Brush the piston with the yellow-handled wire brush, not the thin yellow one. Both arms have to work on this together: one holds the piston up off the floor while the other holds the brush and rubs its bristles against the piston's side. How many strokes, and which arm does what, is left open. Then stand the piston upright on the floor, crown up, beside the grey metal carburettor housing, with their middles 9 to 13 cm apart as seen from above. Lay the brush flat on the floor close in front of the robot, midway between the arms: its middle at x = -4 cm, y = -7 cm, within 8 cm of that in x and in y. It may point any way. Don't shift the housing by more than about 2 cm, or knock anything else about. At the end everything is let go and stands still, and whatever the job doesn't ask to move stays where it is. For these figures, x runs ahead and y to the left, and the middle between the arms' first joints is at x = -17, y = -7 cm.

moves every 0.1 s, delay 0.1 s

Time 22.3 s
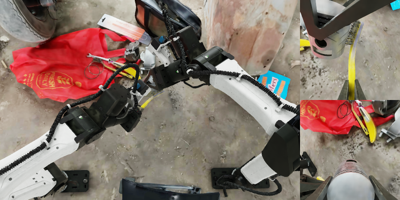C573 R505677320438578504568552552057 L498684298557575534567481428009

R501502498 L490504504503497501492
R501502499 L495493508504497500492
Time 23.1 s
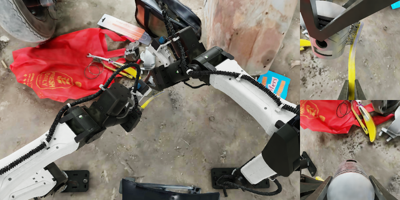C573 R505677320438578504568552551057 L498682298557575534567482428009

R501502498 L491505505503496500492
R501501498 L487514502503496500492
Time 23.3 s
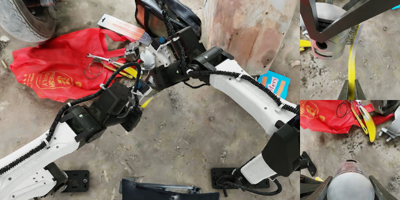C573 R505677320438578504568552551057 L499681299557575534567482428009

R501502498 L484517500503496501492
R501501498 L483519500502496502492
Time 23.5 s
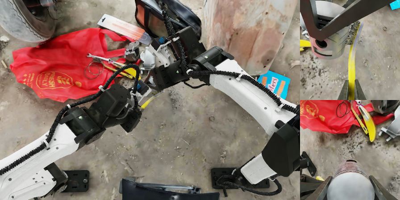C573 R505677320438579503569552551057 L498683298558574534567482428009

L489505505502496501492
L494496508503496501492
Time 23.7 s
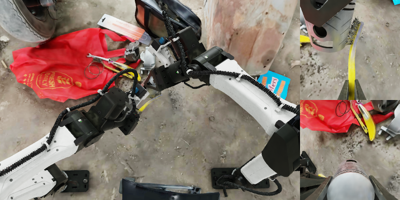C573 R505677319439579503569552551057 L497686297557575534567482428009

L499489504503496501492
L505484499503496501492
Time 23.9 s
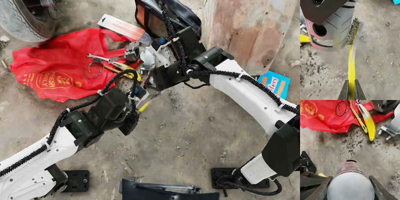C573 R505677319439579503569552551057 L497686297557575534566482427009

L508484492503496501492
L510483486502496500492
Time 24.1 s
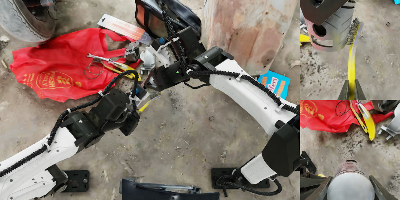C573 R505678319439579503569552551057 L497686296556575535567483428009

R498499502 L507487485501496500492
R498499503 L503488488501496500492
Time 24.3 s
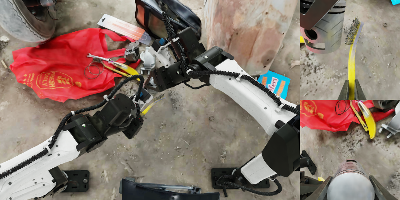C573 R505678319439579502569552550057 L500685293556575536567484428009

R498499502 L500489496501496500492
R498499503 L498490500501496499492
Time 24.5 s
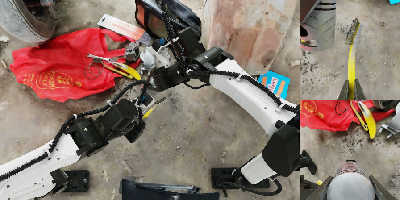C573 R505678319439579502569552550057 L501684291555575536568484428009

R498499503 L497490501501497499492
R498499503 L498490501
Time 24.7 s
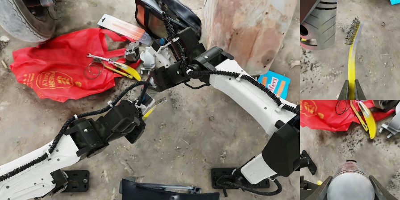C573 R505678319439579502569552550057 L500684291555575537569484429009

R498499503 L498490501
R498499503 L498491500
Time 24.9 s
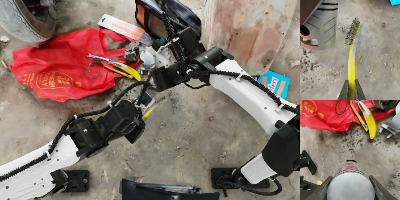C573 R505678319439579502569552550057 L500684291555575537569484430009

R498499503 L498491500
R498499503 L498491500
R498499503 L498491500
R498499503 L498491500
R498499503 L499492500
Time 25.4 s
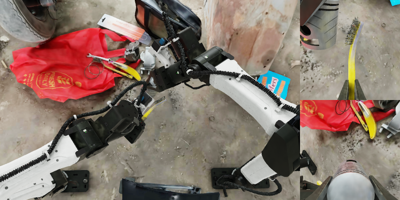C573 R505678319439579502569552550057 L500684291555575537569484430009

R498499502 L500494501
R498499503 L501496500
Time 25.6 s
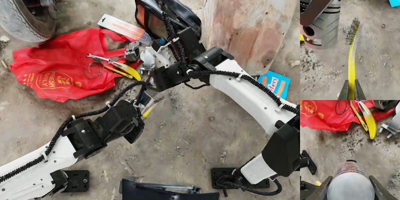C573 R505678319439579502569552550057 L500683291555574538570484430009

R499499502 L501498500
R499499502 L501498500
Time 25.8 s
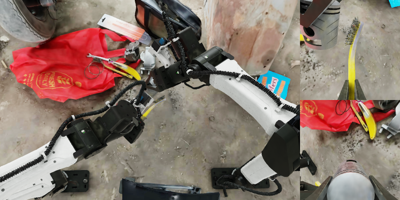C573 R505678319439579502569552550057 L500683291555574538570484430009

R499499502 L502497500
R499499502 L502497500
R499499502 L502497500
R499499502 L501497501
R499499502 L501497501
L501498500
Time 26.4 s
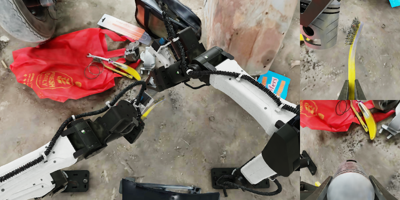C573 R505678319439579502569552551057 L500683291555575538570484430009

L501498500
L502497501
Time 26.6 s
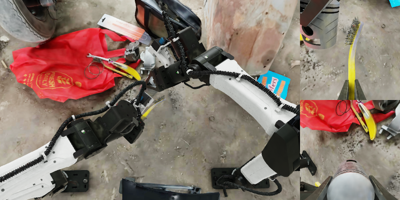C573 R505677319439579502569552551057 L500682291555575538570484430009

L501498501
L501498501
R504503508501501498490 L505501493500502501492
R509507515503501495490 L508505486500504503492
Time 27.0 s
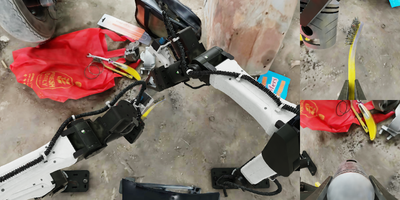C573 R505677319438579503569552551057 L500682291555575538570485430009

R520513527507502487490 L511518477500510508492
R531519537511503479490 L510530474499514513492
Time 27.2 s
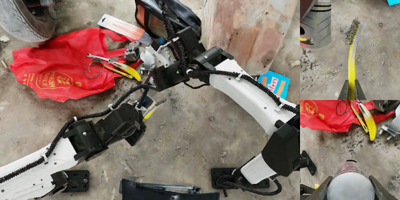C573 R505678320439579503568551552057 L501683288555575537568485428009

R542524544514505473490 L507544475499516517492
R550529542515506468490 L504553477499519520492
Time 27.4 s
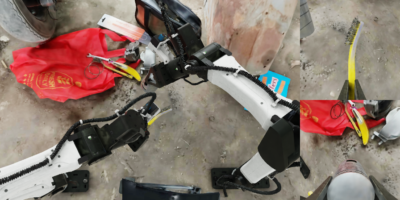C573 R507680325444582508572544554057 L504686284554577533563488424009

R549537536514506466490 L501553483500519519492
R547543532514506466490 L499551488500519517492
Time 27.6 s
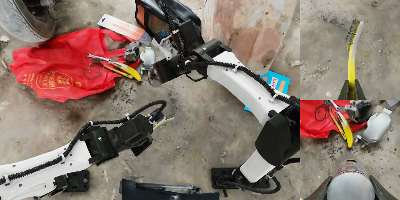C573 R512683331454587516577531555057 L505693281549583527558492419009

R539542525512505471490 L499543492500514512492
R531540519510504476490 L500535494501510507492
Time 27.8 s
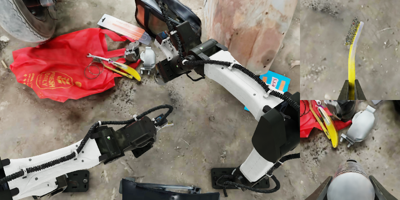C573 R517689335466592521582517555057 L504699279543587524552497415009

R524535513507504483490 L500528495501507503492
R518530510505503487490 L498526495500505502492
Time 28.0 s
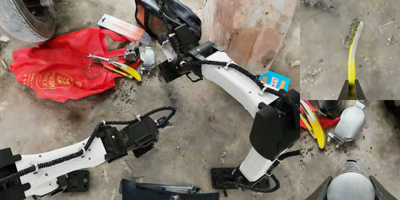C573 R520694337474593525583509555057 L505703279542588523549499413009

R514525507504502490490 L497526496500504502492
R512522506504502492490 L497525496499504502492
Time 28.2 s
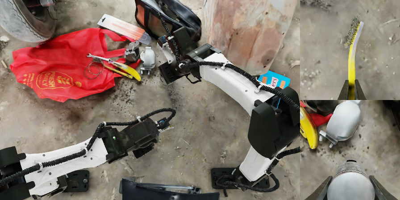C573 R521697338476594526584506554057 L505704279542588523549499413009

R511518504503502492490 L496522496499504502492
R511515503502502492490 L496518495499503502492
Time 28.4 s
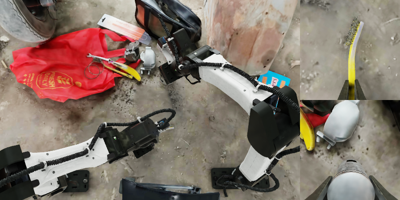C573 R521699338477593528584505554057 L505706279543588523548500412009

R511512503501502492490 L495516495499503502492
R511511502501502493490 L495516495499503503492
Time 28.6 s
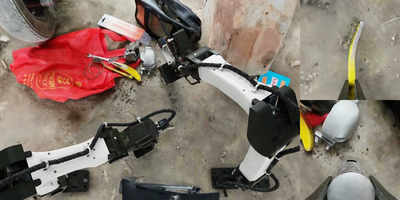C573 R521699339477593528584504554057 L506706279543587523548500412009

R512511502501502492490 L494516495498503503492
R511511502501502492490 L494516494498503503492
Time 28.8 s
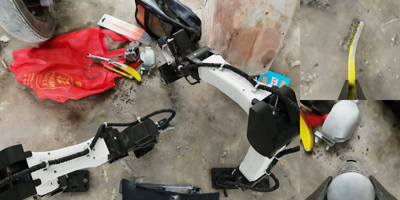C573 R521699339477593528584504554057 L506706279543587523548500412009

R512511502501502492490 L494516494498503503492
R512511502501502492490 L494516494498503503492
R511511502501502492490 L494516494498503503492
R511511502501502492490 L494516494498503503492
R511511502501502493490 L494514495498503503492
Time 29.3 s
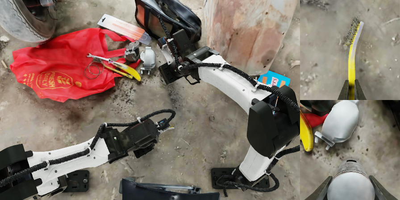C573 R521699339477593528584504554057 L505707279543587523548500412009

R511511502501502493490 L497509496499502502492
R511511501501502493490 L500503498
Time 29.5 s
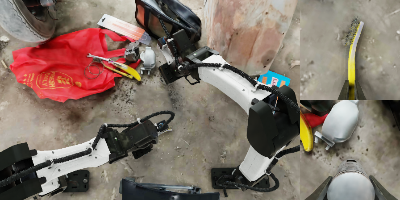C573 R521699339477593529584504554057 L504710278541589522547500412009

R512511501500502492490
R512512501500502492490 L500501498
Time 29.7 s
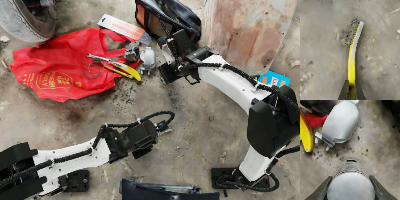C573 R521699339477593529584504554057 L504710278541589522547500411009

R512512500500502492490 L500502498
R512511500500502492490 L500502498
R512511501500502492490 L500502498
R512511501500502492490 L499502498
R512511500500502492490 L499502498
R512511501500502492490 L499502498
R512510501501502492490 L499502498
R512510501501502492490 L499502498
R512510501500502492490
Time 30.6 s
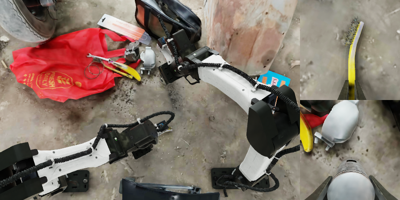C573 R521699339477593529584504554057 L504710278541588522546500411009

R512510501500502492490
R512510501501502493490
R515513501501502491490
R518515501501502489490
R520516501501503488490
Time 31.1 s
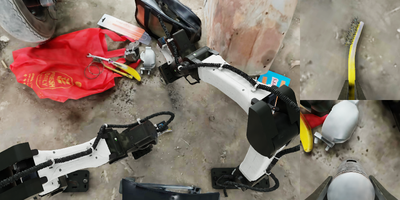C573 R521699339477593529584504554057 L504710278541589522546500411009

R521517501501503487490
R519516500500503488490
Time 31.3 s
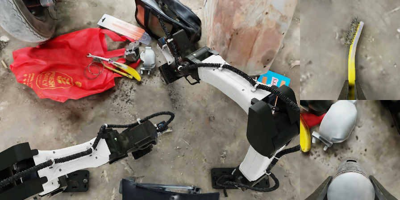C573 R522700339479593530584502554057 L504710278541589522546500411009

R517515499500502489490
R516514499499502490524 L500500500500500500522
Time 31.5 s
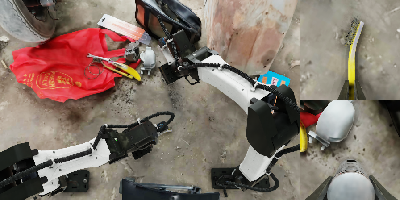C573 R523700340480593530584501553057 L504710278541589522546500411009

R515513499500502491524 L500500500500500500522
R515513498499502491521 L500500500500500500517
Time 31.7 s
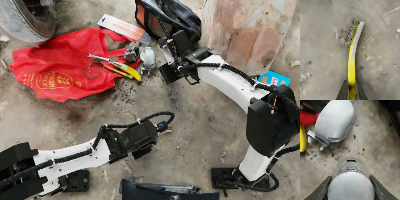C573 R523700340481593530584500553069 L504710278541589521546500411021

R515513498499502491500
R516514498499502490500
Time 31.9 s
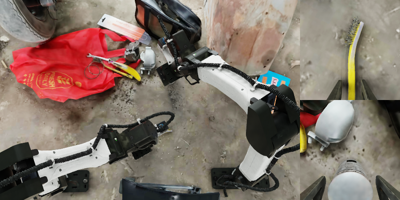C573 R523700340480593530584500553080 L504710278541588521546500411030

R516514498499502490500
R516507497499502491500 L498494500
R516501495499502491500 L497487501
R517486493499502491500 L493473501
R518472491499502491500 L490459502
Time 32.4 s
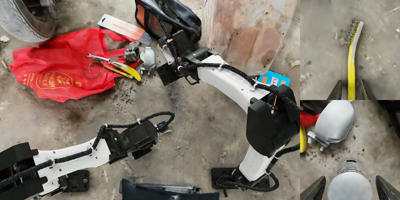C573 R523700340481593530584500553080 L504710278541589521546500411030

R519456489499502491500 L490445504
R519444488500502491500 L491438505
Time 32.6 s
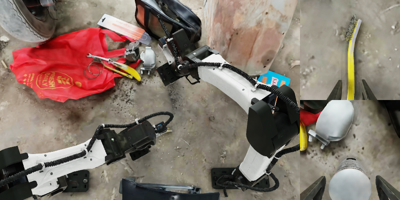C573 R523698339481594529584500553080 L503705277541589521545500411030

R520448486500502491500 L488446505
R521460484498502490500 L484456503498499502500
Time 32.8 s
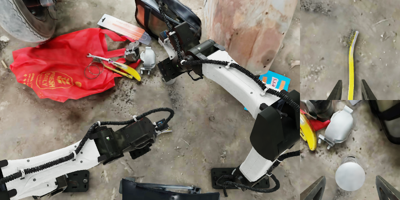C573 R523688340480593532584500554080 L503696278544587522544500410030

R522480483496502489500 L484473500498499503500
R522493486496503489500 L487483500498499503500
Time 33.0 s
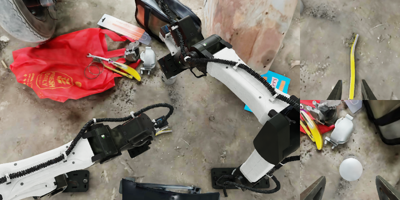C573 R523681339479592532584500554080 L502691278544587521544500410030

R521499488497503490500 L491488500
R519498491498503490500 L495487502
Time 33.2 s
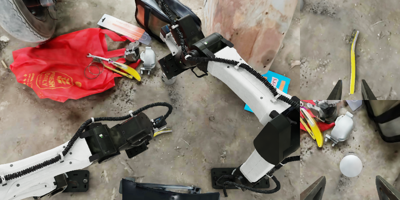C573 R524681338480593531584500554080 L501691278542589520544500410030

R518497492499503491500 L497485504
R517497493499502491500 L498484504
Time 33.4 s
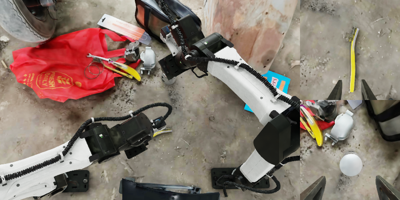C573 R524681337481593530584500554080 L500691277541589519544500410030

R517497494500502491500 L499484505
R517497494500502491500 L499484505
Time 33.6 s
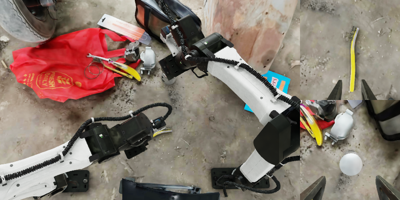C573 R524681337481594530584500554080 L500691277540589519544500410030

R517497494500503491500 L499484505
R517497494500503491500 L499484505
R517497494500502492500 L499484505
R517497494500502492500 L499484505
R516497494500502492500 L499484505
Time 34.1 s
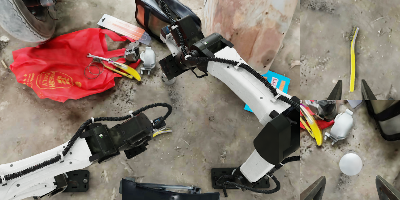C573 R524681337481594530584500554080 L500691277540589519544500410030

R516497494500502492500 L500485505
R517497494500503492500 L500490503
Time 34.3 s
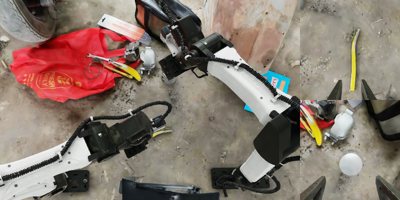C573 R524681337481594530584500554080 L500689278541589520545500411030

R516497494500502492500 L499496501
R516497494500502492500
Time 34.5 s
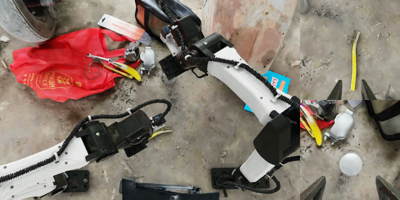C573 R524681337481594530584500554080 L500688279542588521545500411030

R516497494500502492500
R516497494500503492500
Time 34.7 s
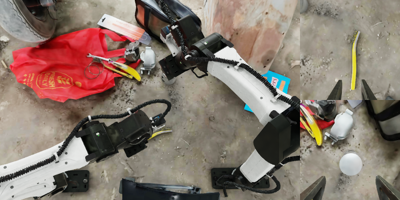C573 R524681337481594530584500554080 L500688278542589521545500411030

R517497494500502492500
R515497494500502492500
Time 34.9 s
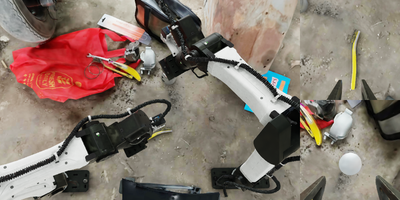C573 R524681337482594530584499554080 L500688278542589520545499411030

R514498494499502493500
R513499495499502493500
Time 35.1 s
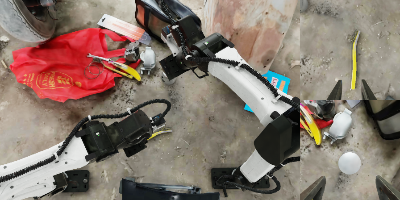C573 R525681337483594530584498553080 L499688279541589520545499411030

R513498495499502493500
R512498496500502494500
